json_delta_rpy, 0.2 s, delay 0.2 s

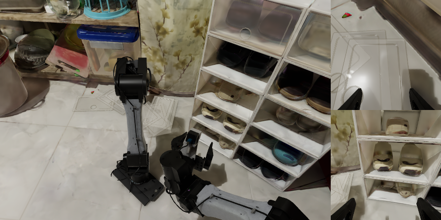R 182 193 178, 96 25 -9, 25 -97 2, 90. L 257 681 20, -3 70 -71, 100 2 -2, 69. Camera -196 5 786, 50 45 -74, 67 -74 0

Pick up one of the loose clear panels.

{"left": {"position": {"x": -0.7, "y": 0.4, "z": -0.3}, "rotation": {"roll": -0.1, "pitch": -0.3, "yaw": 0.0}, "grip": 0.68}}
